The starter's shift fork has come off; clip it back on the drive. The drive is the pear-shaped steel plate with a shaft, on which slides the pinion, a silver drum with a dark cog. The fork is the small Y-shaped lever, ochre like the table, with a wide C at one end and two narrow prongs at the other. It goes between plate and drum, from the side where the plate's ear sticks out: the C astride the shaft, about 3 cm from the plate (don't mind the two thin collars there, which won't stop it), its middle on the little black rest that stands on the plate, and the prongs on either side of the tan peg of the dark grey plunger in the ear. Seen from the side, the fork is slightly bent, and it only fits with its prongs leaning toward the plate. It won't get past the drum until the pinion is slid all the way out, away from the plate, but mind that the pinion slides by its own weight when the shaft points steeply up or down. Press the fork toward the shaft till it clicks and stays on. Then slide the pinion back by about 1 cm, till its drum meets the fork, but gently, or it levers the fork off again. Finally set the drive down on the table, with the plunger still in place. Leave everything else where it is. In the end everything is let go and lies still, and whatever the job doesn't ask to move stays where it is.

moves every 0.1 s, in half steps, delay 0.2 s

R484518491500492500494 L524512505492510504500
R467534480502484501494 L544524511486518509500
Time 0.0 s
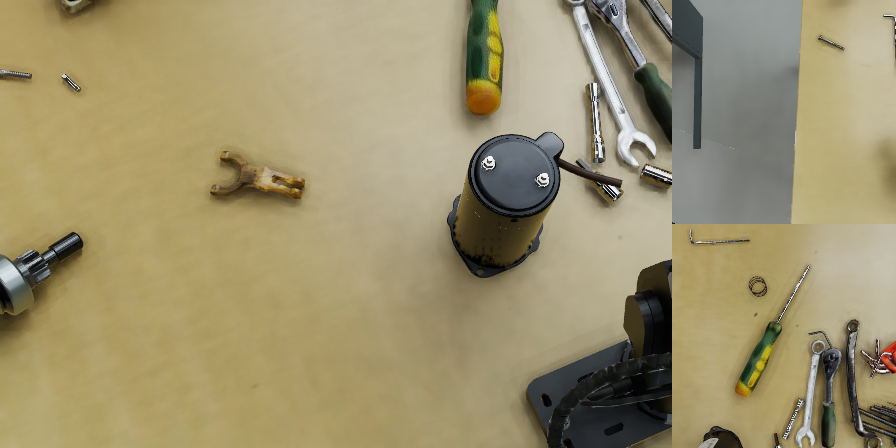C568 R541618366481588542592501539093 L378617296482588543592500539093

R447560465503472502486 L578544516475532514492
R427564457508462506489 L594556516468536519492
R417566457513456510484 L599560515466538525490
R411566462514454511489 L596562512464538528494
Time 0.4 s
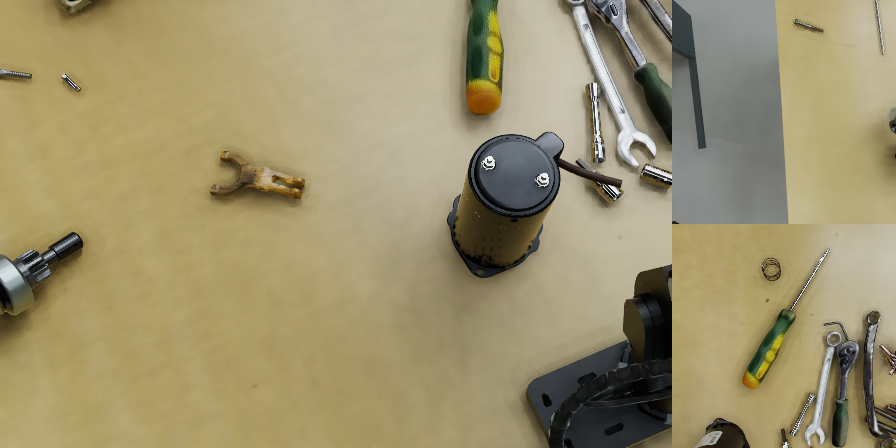C568 R537627362479590537589502546081 L387622299485591538597505525088

R408568466514454511484 L589566512463536529491
R407568467516454512489 L585572514463534529494
R410568467515454514484 L583578513460534530492
R411568468515454514489 L583576513460536530495
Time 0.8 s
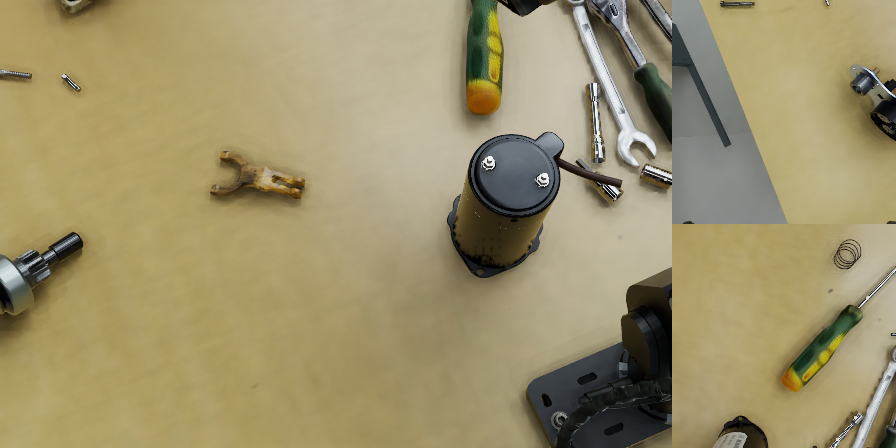C568 R525642353469590532576503565062 L407631304484595527598519495076

R410568470514454515485 L580576513461536531493
R409570468515454516491 L580576513461538531495
R410572467515454516495 L578576513464540531500
R410574467515452516500 L577576518465542529500
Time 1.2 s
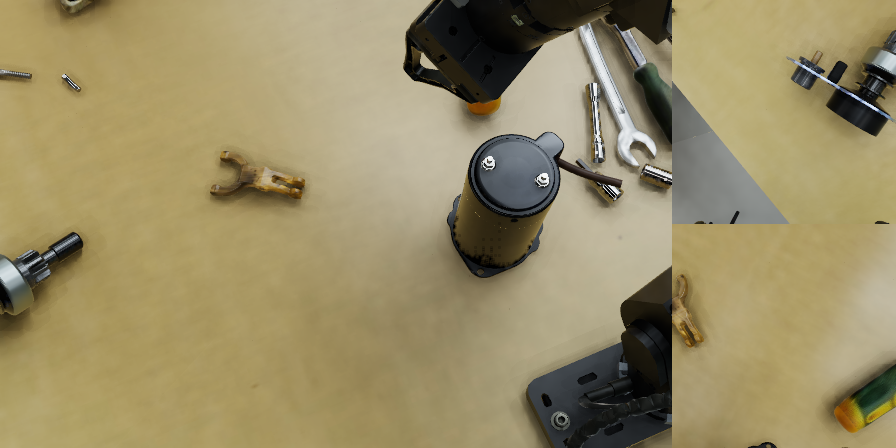C568 R513657345461589525560504580043 L424645308476596512590527466067

R413578469512452517500 L570580517465544529500
R415584470512452517500 L564586518465546529500
R430570477511458516500 L539578512469542524500
R439552484511464518500 L517568508476536519500
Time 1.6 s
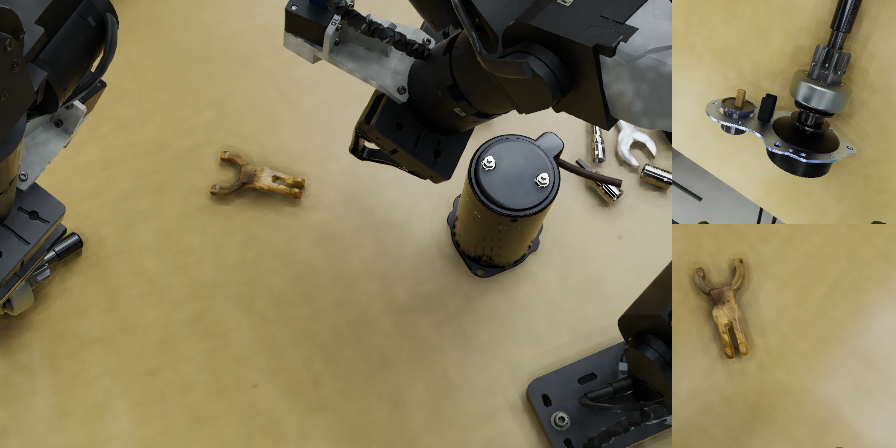C568 R503673338454587517540504592041 L438660311465594500576529442066

R452516497511476518500 L496534505486522512500
R463498499511482516500 L490512500493514510500
R473488500508488513500 L486504495493508510500
R481492496504490508500 L486504489493506510500
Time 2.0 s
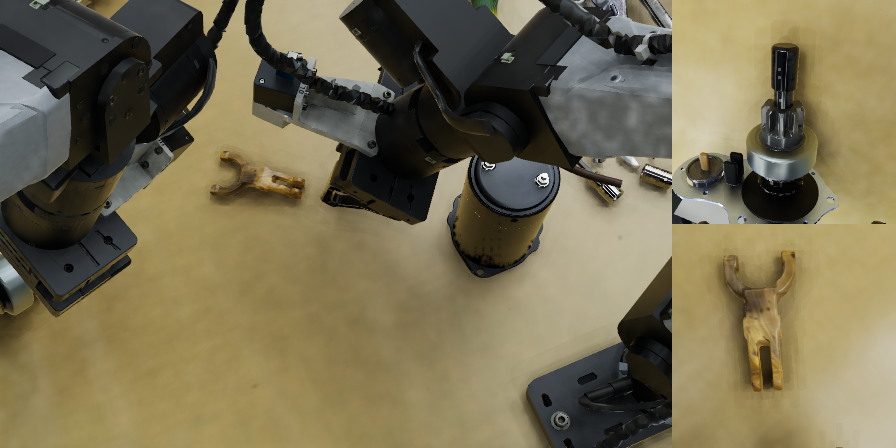C568 R497683335449585512527503596041 L444670313459591498564527428066

R488496493501492506500 L486504489493504510500
R490498490500492503500 L484504488493504510500
R492500491499494502500 L486502489493502510500
R495500494 L488502489492502507500
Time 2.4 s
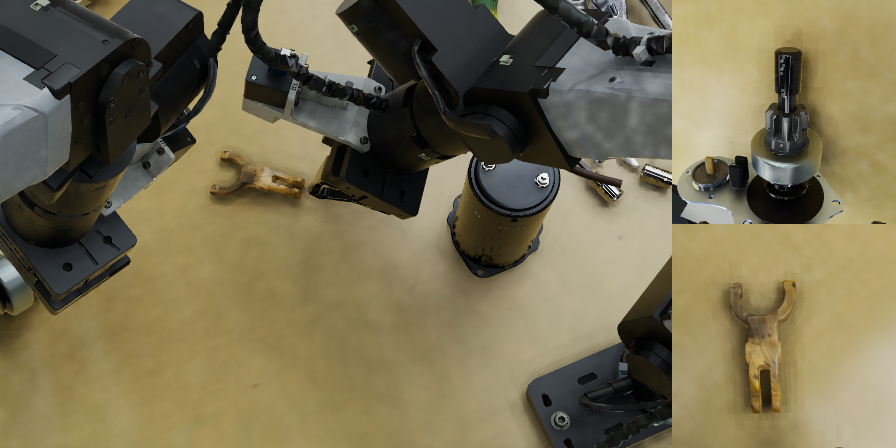C568 R495682336446583513525501597041 L444670314458591499562527427066

L492500491494500505500
L495500494
L498498496
hold
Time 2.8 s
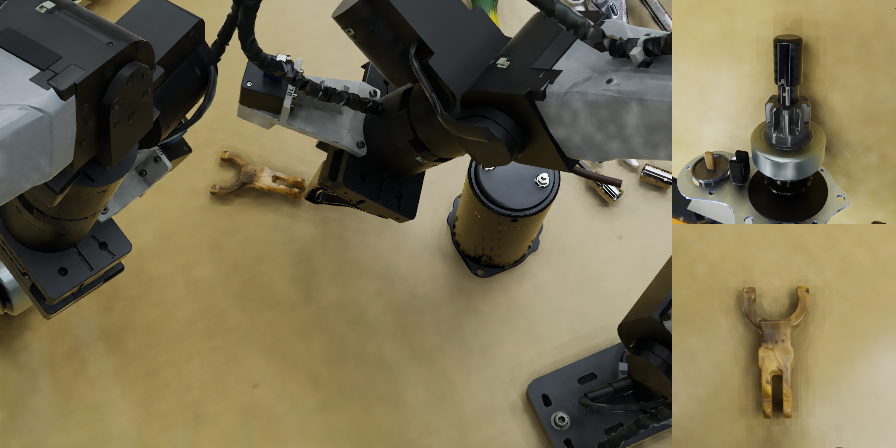C568 R494682335445583511522501597041 L442670313456590497561527425066

hold
hold
hold
hold
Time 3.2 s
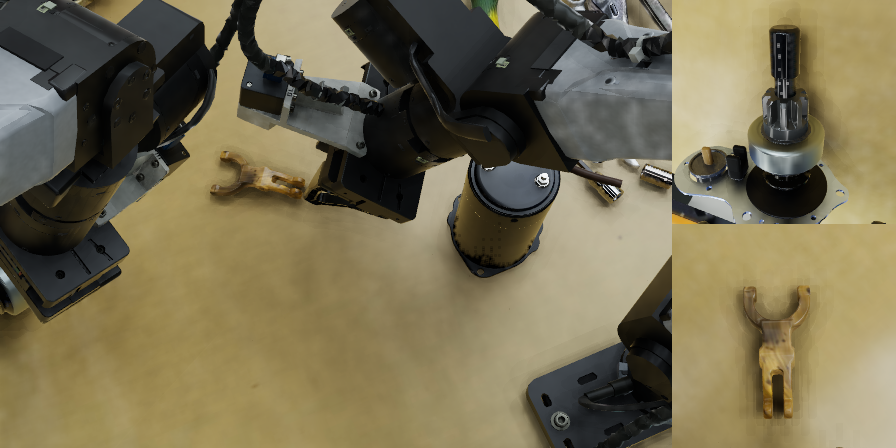C568 R494682335445583511522502598041 L442670312455589496560527425066

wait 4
R492506501 L498518506
R483512502 L492536511
R476520505 L486554509501500496500
R473516510504500505500 L480562507
R472510514505502506500 L481556508
R474506515505504506500 L489546512
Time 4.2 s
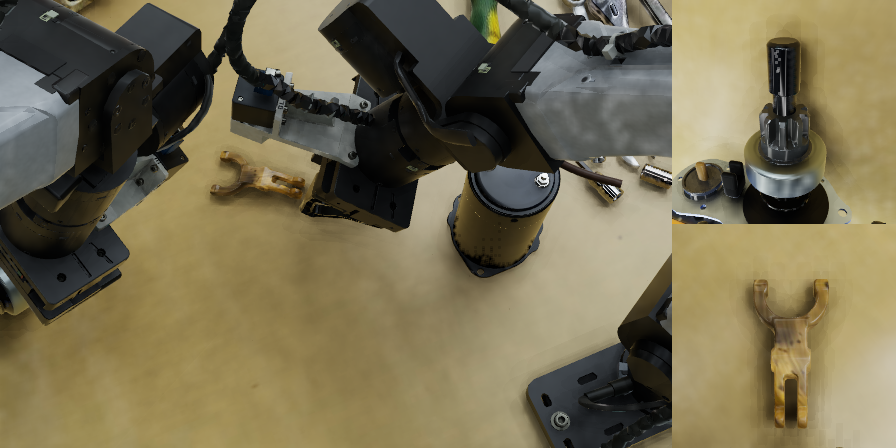C568 R493686334447584508520503598041 L440674312455589495561526425066

R478504513505504506500 L494538511504500495500
R482502514505504504500 L492534507
R484500515505504504500 L492530504
R485500514505504504500 L492528501
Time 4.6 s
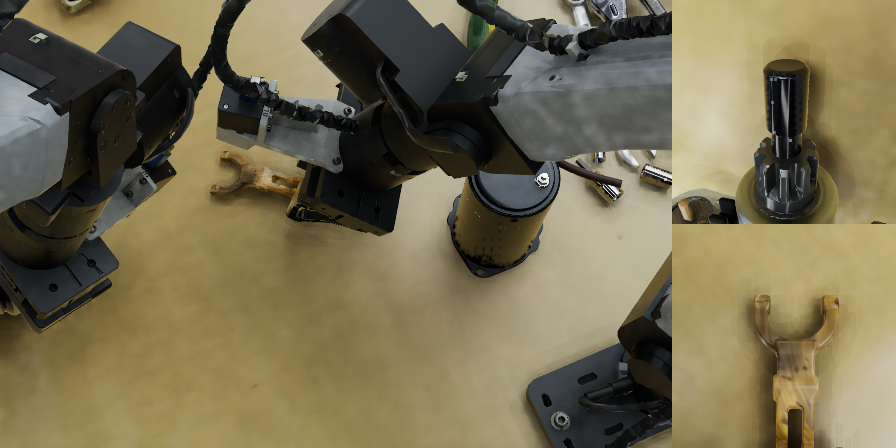C568 R490688334446584508519503598041 L438680313456590495561526425066

R488502513505504504500 L492528501
R489502512505504504500 L492528501
R490502510505504504500 L492524501
R493500510503506502500 L494518501
